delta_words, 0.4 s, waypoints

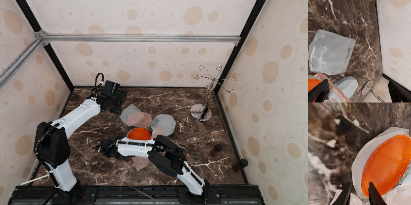R -115 862 346, 18 87 46, 37 -49 79, 25. L -167 709 572, 26 76 60, 30 -65 70, 97. Camera 893, 1 78 63, 100 -2 0

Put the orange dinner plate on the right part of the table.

R right 6 down 10 away 5 ccw 1 tipright 1 close 6 L right 0 tipaway 0 open 1
